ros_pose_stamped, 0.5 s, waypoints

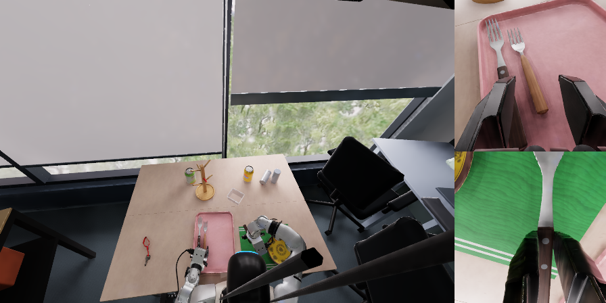R 252 -68 56, -1 -7 -100, -43 90 -5, 13. L 211 178 53, 91 -14 -40, -18 -98 -8, 36. Camera -44 72 1007, 70 1 -71, 5 -100 3
right_pose: {position: {x: 0.2515, y: -0.0680, z: 0.0556}, orientation: {x: 0.219, y: -0.975, z: 0.031, w: 0.014}}
right_gripper: {position: 0.0128}
left_pose: {position: {x: 0.2108, y: 0.1785, z: 0.0532}, orientation: {x: 0.830, y: -0.100, z: 0.549, w: 0.015}}
left_gripper: {position: 0.0356}

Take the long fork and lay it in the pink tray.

right_pose: {position: {x: 0.2445, y: 0.0032, z: 0.0690}, orientation: {x: 0.479, y: -0.873, z: 0.067, w: -0.064}}
right_gripper: {position: 0.0000}
left_pose: {position: {x: 0.2128, y: 0.1864, z: 0.0837}, orientation: {x: 0.765, y: -0.359, z: 0.527, w: 0.091}}
left_gripper: {position: 0.0363}
